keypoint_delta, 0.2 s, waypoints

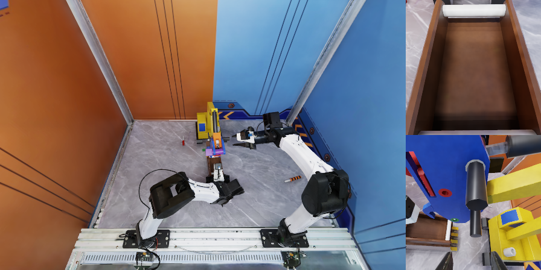R 153 623 496, -88 44 20, -5 -50 86, 37. L 71 839 418, -8 54 83, 100 1 9, 78. Camera 874, 0 76 65, 100 0 0

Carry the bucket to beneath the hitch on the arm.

R500500500500498504500502496 L496496500460503493542505501
